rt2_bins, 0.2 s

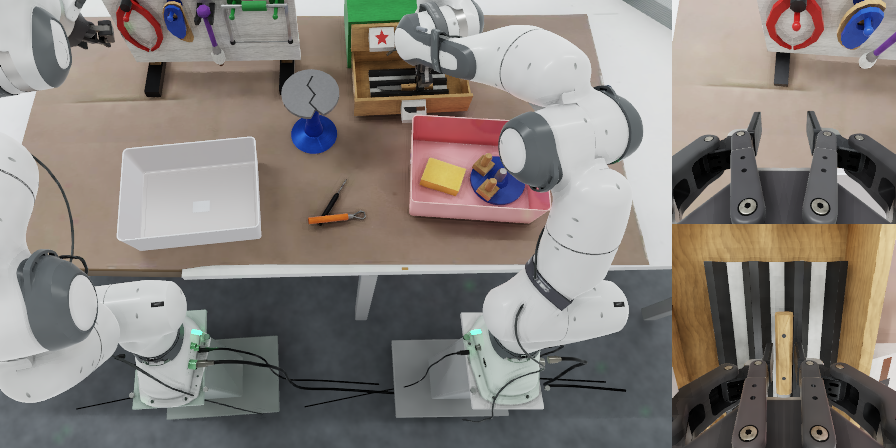R 646 -228 57, -2 -1 -100, -100 -4 2, 23. L 527 482 343, 49 4 -87, 8 -100 0, 44. Camera -192 -12 1110, 38 1 -92, 0 -100 -1

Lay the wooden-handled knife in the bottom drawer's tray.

0 128 128 128 128 128 128 174 128 128 128 128 128 128 128
